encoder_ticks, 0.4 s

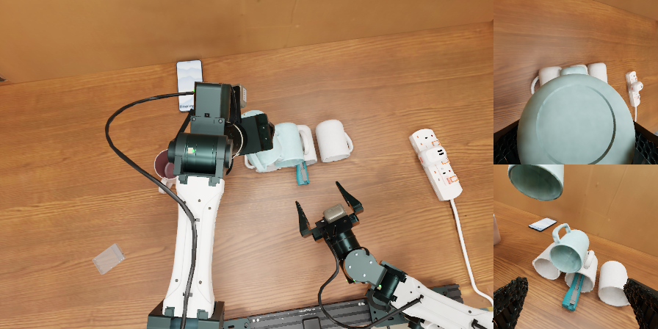R joints 51 78 16 48 36 -6, 289 -52 169, 95 24 -20, 28 -93 25, 97. L joints -13 112 116 -68 24 -17, 431 79 270, 30 -49 -82, -10 -87 48, 75. Camera 225 124 957, 20 -3 -98, -15 -99 0
2629,2936,2225,2598,2453,1976,97,1900,3323,3366,1274,2323,1852,75

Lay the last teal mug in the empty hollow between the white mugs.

2653,2936,2186,2782,2464,1761,97,1818,3352,3435,1241,2256,1602,34
